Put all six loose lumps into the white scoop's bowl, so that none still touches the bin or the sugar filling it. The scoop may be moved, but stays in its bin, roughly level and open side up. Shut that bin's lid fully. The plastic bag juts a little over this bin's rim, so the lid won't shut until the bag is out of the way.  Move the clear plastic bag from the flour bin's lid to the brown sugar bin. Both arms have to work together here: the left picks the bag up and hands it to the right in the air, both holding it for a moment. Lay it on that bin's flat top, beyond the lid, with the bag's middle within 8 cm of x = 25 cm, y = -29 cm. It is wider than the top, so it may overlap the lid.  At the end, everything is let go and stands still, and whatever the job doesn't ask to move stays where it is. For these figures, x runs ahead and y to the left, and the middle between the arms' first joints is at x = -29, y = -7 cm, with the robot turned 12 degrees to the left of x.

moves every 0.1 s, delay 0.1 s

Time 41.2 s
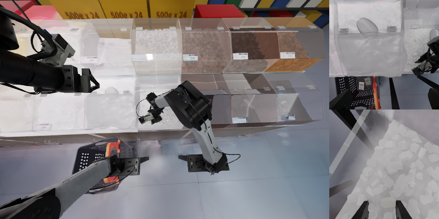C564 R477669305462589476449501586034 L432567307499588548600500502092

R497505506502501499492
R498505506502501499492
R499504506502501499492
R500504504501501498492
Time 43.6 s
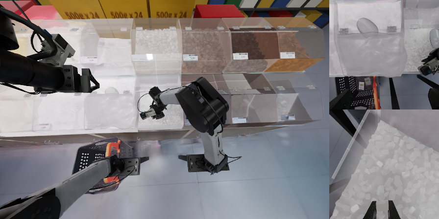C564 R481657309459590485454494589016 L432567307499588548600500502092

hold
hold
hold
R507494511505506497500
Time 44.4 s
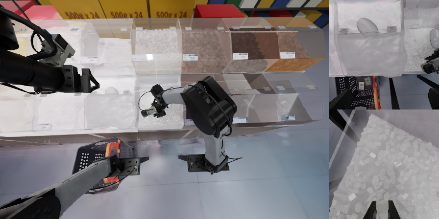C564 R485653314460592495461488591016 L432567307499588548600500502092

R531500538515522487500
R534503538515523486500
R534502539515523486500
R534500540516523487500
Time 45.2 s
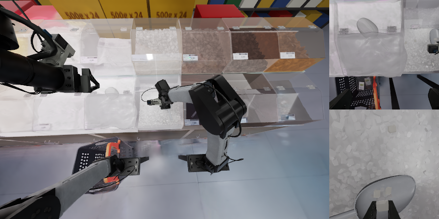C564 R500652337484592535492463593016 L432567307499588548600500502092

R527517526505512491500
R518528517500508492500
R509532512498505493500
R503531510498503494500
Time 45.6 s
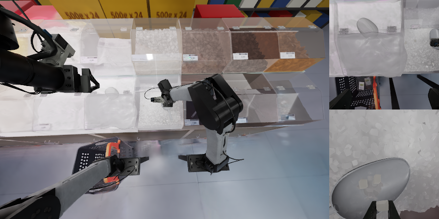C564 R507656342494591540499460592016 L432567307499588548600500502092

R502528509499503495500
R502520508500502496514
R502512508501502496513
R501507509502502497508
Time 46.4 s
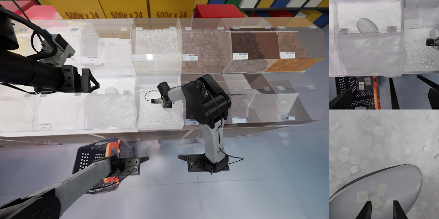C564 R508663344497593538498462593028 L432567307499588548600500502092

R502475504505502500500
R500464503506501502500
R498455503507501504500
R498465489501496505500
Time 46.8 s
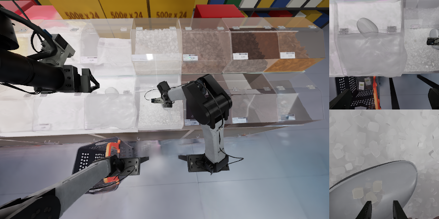C564 R508659345498591541499459591028 L432567307499588548600500502092

R499482473493490504500
R499495461487485504500
R496497458486481505500
R494494459486480507500
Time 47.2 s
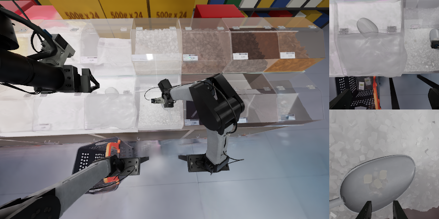C564 R509655337493594532491467594028 L432567307499588548600500502092

R492492459486480508500
R491494459486480509500
R491497458486479509500
R492499461486480509500
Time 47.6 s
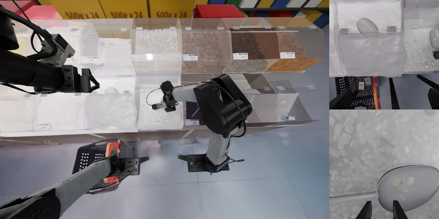C564 R508655327485597517477480595028 L432567307499588548600500502092

R492500465488482509500
R493499470490485508500
R495499476492489506500
R496499479493491506505
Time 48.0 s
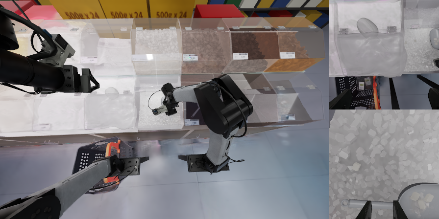C564 R506656318479598503464489593028 L432567307499588548600500502092

R497501480493492505505
R498502479493492504500
R499503479493493504500
R499504479492493504500
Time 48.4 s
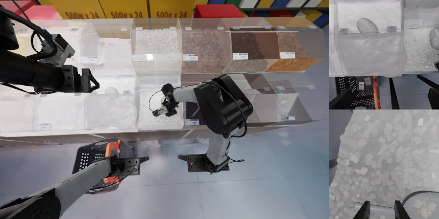C564 R505656316476597499458491590032 L432567307499588548600500502092

R500505478492494503500
R500506478492494503500
R500506481493495503500
R501506483493497502500
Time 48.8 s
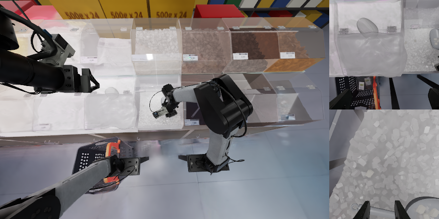C564 R504656314474596495453493588032 L432567307499588548600500502092

R501506484494498502500
R501505485495498501500
R501505486495499501500
R502504486495499501500
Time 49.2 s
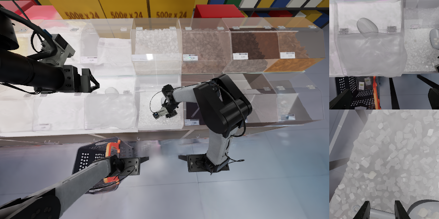C564 R505656313474596493452494588032 L432567307499588548600500502092

R500503489496499501500
R500502493497499501500
R499501496
R500501498
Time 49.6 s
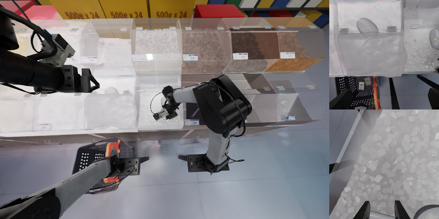C564 R505657310473596489452496587032 L432567307499588548600500502092

hold
hold
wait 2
R499506499500495499500
R497512498499489498500
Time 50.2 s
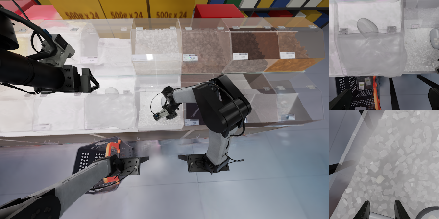C564 R505658309473596488451497587032 L432567307499588548600500502092

R495516498498484497500
R491514504500482498500
R488512507502486499500
R489513506502490499500
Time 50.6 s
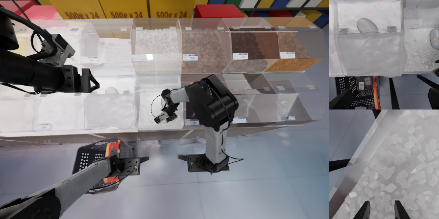C564 R505664306478595478440505580032 L432567307499588548600500502092

R492513505501494499500
R492511505502496499500
R492507507502497499500
R493508505502497499500
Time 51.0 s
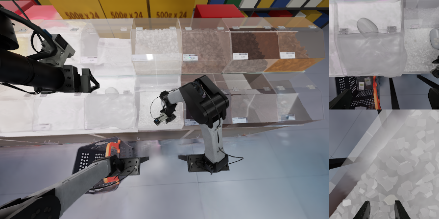C564 R504668305480595475436507577032 L432567307499588548600500502092

R494507505502498499500
R494505505502498499500
R494505505502498499495
R494505505503498499495
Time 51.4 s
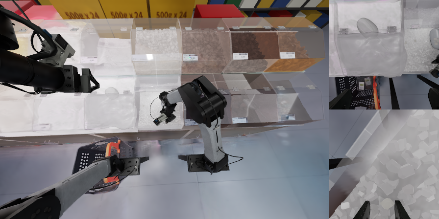C564 R504669305481595474436508576031 L432567307499588548600500502092

R495505505503498499492
R496505503502498499492
R497504503502498499492
R498504501501499499492
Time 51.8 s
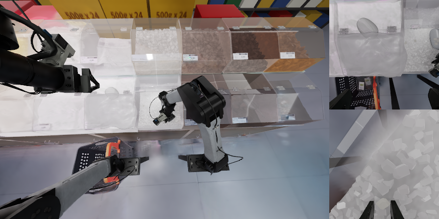C564 R503669306481595475435507576021 L432567307499588548600500502092

R499504500501499499492
R499504499501499499492
R500504499500499499493
R500504499500499499495
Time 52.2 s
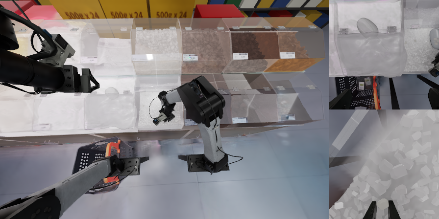C564 R503669306481595475435507576016 L432567307499588548600500502092

R500504499500499499506
R501495501502500500500
R503487504503501501500
R506469508507502503500
R509452513510503505500
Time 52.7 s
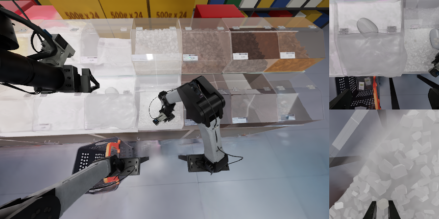C564 R503669306481595475435507576016 L432567307499588548600500502092

R506454515510503505500
R503465517509503504500
R505481508504502501500
R506488504502502500500
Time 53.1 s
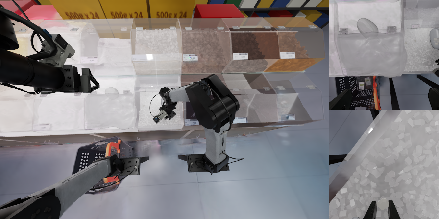C564 R503661309477596483435498576016 L432567307499588548600500502092

R506488504502502501500
R505487505503502501500
R504488505503502501500
R502490505
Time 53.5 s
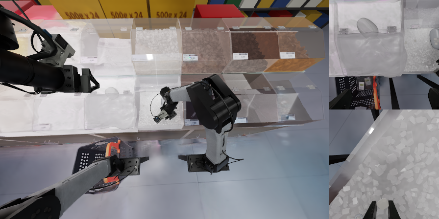C564 R504660309477596483436498577016 L432567307499588548600500502092

R501495502
hold
hold
hold
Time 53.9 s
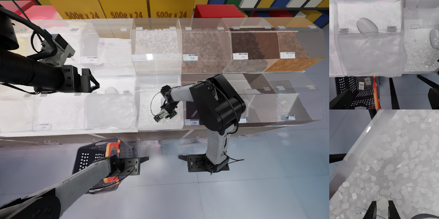C564 R504658310477596485437496577016 L432567307499588548600500502092

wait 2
R500493510505505500500
R500485520511510500500
R500483530515515500500
R500485535516518500500
R503494535515519499500
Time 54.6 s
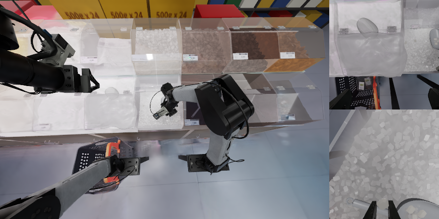C564 R504653316475597499443486581016 L432567307499588548600500502092

R505500534514520499500
R505501535514520499500
R505501536515520499500
R505501537515520499500
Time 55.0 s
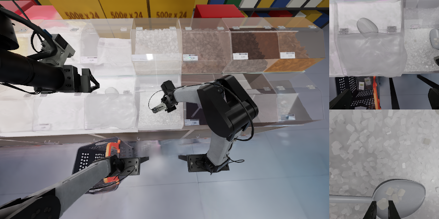C564 R503651330475594525460467585016 L432567307499588548600500502092

R506504535514521499500
R506514528507515498500
R507525520500510496500
R504534512496505496500
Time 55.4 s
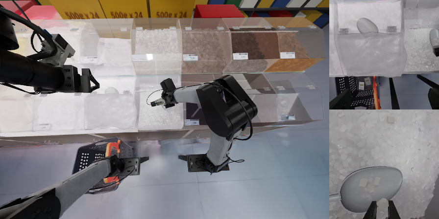C564 R504650339480590539472456585016 L432567307499588548600500502092

R501532512496504497500
R498529509497503498500
R497529508497502498500
R498521507498502499514
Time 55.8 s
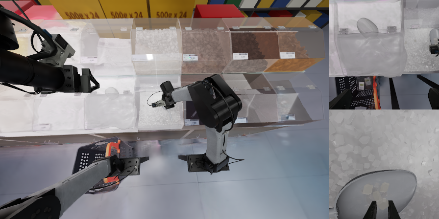C564 R506659340484592535472462588016 L432567307499588548600500502092

R497513507500501500513
R497507508501501500508
R497507508
R497507507
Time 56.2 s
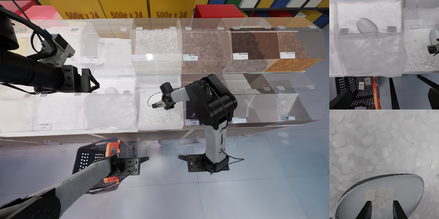C564 R506662340485593534472463589028 L432567307499588548600500502092

R497507507
R498492505502501501500
R498476503504501502500
R498466503506501503500
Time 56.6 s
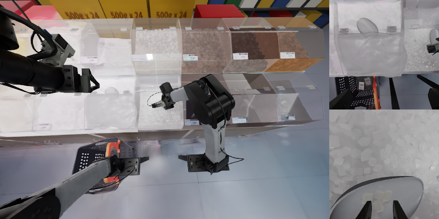C564 R505663341485593534473463589028 L432567307499588548600500502092

R499458502507501504500
R492468498502504510500
R485484494495507515500
R479495490490509519500
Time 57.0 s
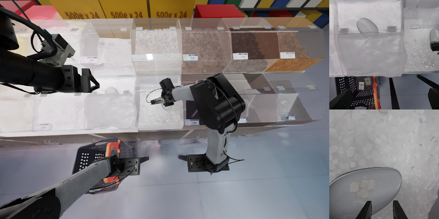C564 R504653344481589541477456587028 L432567307499588548600500502092

R474497490488510522500
R472497492488511524500
R469498493488511525500
R469502493487511526500
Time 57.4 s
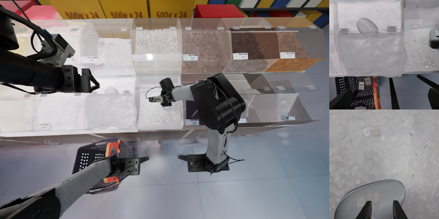C564 R498652342469588536495460592028 L432567307499588548600500502092

R471507492485511525500
R474511490485510524505
R478512489486508521505
R483511488487507518500
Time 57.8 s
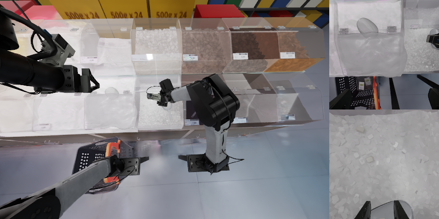C564 R490653343453581534514469594031 L432567307499588548600500502092

R490511486488504512500
R493512485489503510500
R493513486490502509500
R493514486490503509500
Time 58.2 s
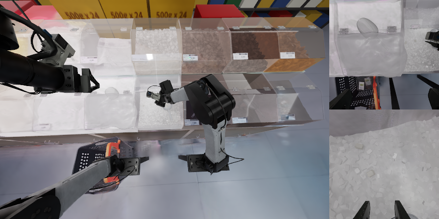C564 R486654343444576533524476594032 L432567307499588548600500502092

R494515485489503509500
R494515485490503510500
R495513485491502507500
R498512484491500504500
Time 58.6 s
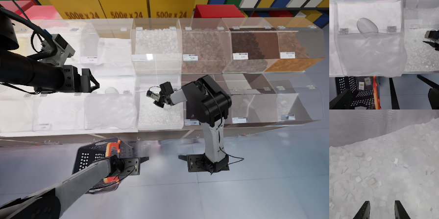C564 R483656343439572533530483594033 L432567307499588548600500502092

R499509486493499502500
R500508487495498502500
R500508487495498501500
R500508487495498501500
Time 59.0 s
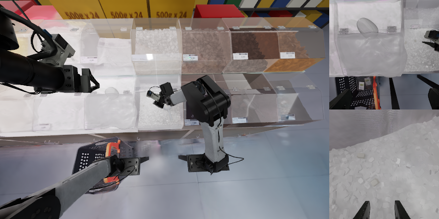C564 R483657342438572531531486594033 L432567307499588548600500502092

R500507490496499501500
R500505493497499501500
R500503496
R500501498
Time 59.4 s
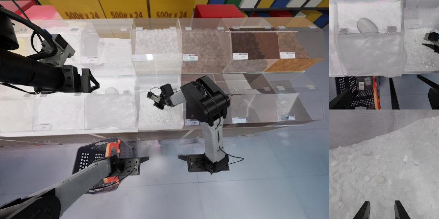C564 R483658340437573528530490595033 L432567307499588548600500502092

hold
hold
hold
hold
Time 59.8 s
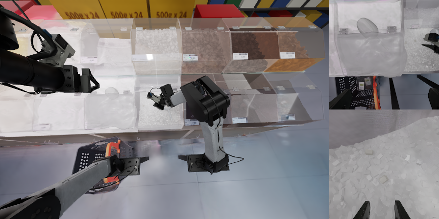C564 R483659339437573527530490595033 L432567307499588548600500502092

R492508504
R485518508500498499500
R481521510
R479513512502498500500
R479504510503498501500
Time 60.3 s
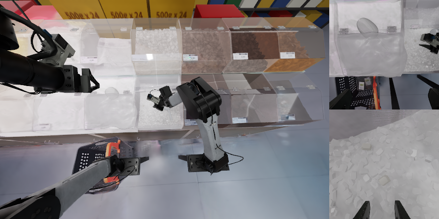C564 R481666340438574525529493595033 L432567307499588548600500502092

R481501511503498501500
R484500511503499501500
R486501508503499500500
R489503504
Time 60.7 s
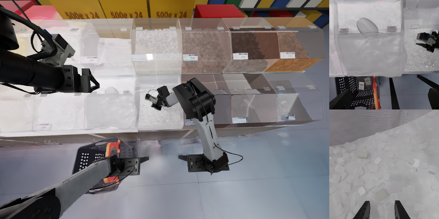C564 R478668342436573525528492596033 L432567307499588548600500502092

R491504503
R492504502501499499495
R493504502501499499495
R494504501501499499492
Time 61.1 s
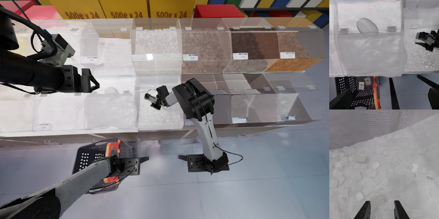C564 R476667343436572525528491596030 L432567307499588548600500502092

R495504500501499499492
R495505499501499499492
R496505498500499498492
R497505498500500498492
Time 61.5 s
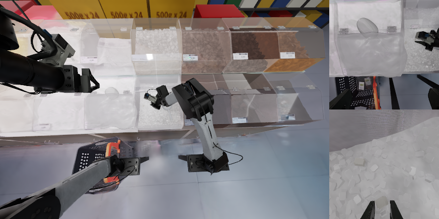C564 R475667344435572526527490596019 L432567307499588548600500502092

R500505498500500498492
R502505498499501498493
R504505499499501498495
R503505499499501498495
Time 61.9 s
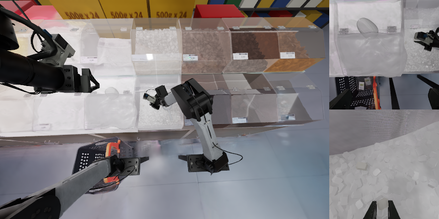C564 R474667344435572525526490596016 L432567307499588548600500502092

R509498497499501499506
R514491494499502499500
R526478490500503499500
R536465487500505499500
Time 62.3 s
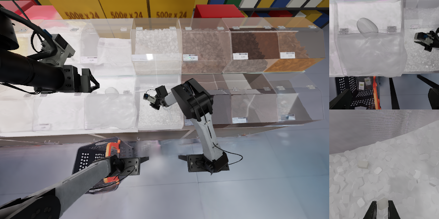C564 R475667342436573524526491596016 L432567307499588548600500502092

R528464496502504501500
R514462510506503504500
R502464516508501505500
R499467513507501505500
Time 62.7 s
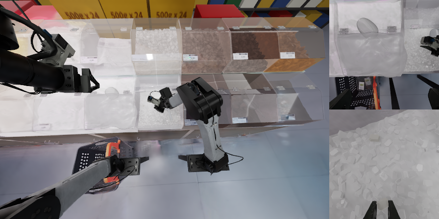C564 R484667336440577523530495595016 L432567307499588548600500502092

R499467514507501505500
R498467514507500505500
R498470514507500505500
R498477510505500504500
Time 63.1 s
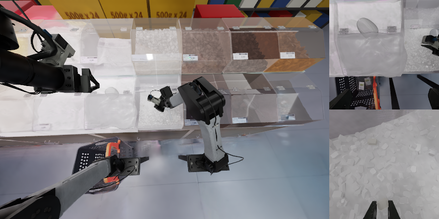C564 R484662339439575526531492595016 L432567307499588548600500502092

R498488503502499502500
R498497498
R499501497
R499501497
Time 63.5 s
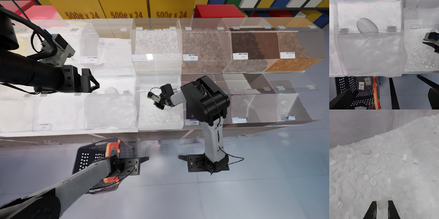C564 R483659340438573528531490595016 L432567307499588548600500502092

R499501498
hold
hold
hold
